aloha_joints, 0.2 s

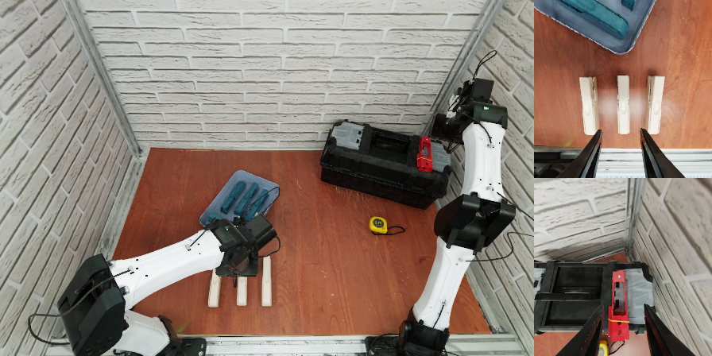R joints -18 128 146 -66 1 1, 533 -482 289, 62 -23 -75, -34 -94 0, 50. L joints -51 80 57 -58 -11 -50, 188 122 115, 23 0 -97, -1 -100 0, 47. Camera -137 61 877, 64 -2 -77, -1 -100 1
[-0.886, 1.394, 0.995, -1.013, -0.191, -0.869, 0.51, -0.312, 2.233, 2.546, -1.157, 0.024, 0.019, 0.54]

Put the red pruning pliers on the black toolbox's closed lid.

[-0.886, 1.394, 0.995, -1.013, -0.191, -0.869, 0.52, -0.313, 2.223, 2.535, -1.146, 0.020, 0.019, 0.55]
